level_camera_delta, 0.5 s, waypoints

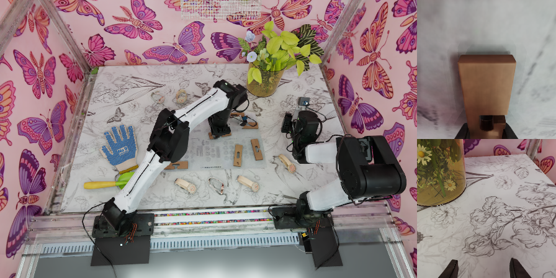R 342 742 521, 16 41 90, 99 -3 -16, 46. L 34 806 470, -14 99 -4, 22 0 -97, 27. Camera 825, 1 88 48, 100 -1 0

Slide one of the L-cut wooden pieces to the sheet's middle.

R500500500500500500499 L510501499501501497487
